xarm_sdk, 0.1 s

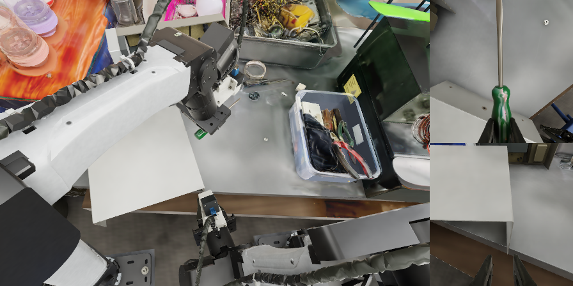R 137 -7 28, 90 21 -38, 23 -97 1, 25. L 299 -33 147, 16 -21 -97, -76 -65 2, 19. Camera 32 13 585, 43 -11 -89, -12 -99 6
right.set_servo_cartesian([136.7, -6.9, 28.1, 178.4, -67.4, 15.1])
right.set_gripper_position(227)
left.set_servo_cartesian([298.9, -33.1, 146.6, 178.9, -15.0, -49.1])
left.set_gripper_position(173)

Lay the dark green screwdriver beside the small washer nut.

right.set_servo_cartesian([128.1, -22.4, 44.7, 178.9, -67.3, 12.7])
right.set_gripper_position(237)
left.set_servo_cartesian([312.9, -73.8, 117.4, 180.0, -15.5, -48.8])
left.set_gripper_position(64)
